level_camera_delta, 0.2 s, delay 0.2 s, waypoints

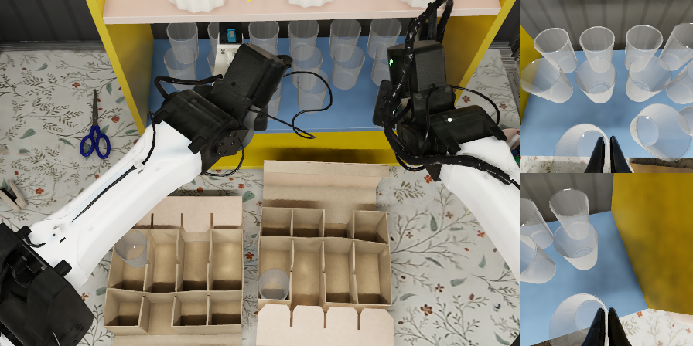R 233 651 469, 19 66 72, 97 -2 -23, 5. L -44 648 471, -5 66 75, 100 4 2, 4. Camera 869, 0 89 46, 100 0 0

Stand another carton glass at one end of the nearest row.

R506494525507501500495 L504499523505500497496
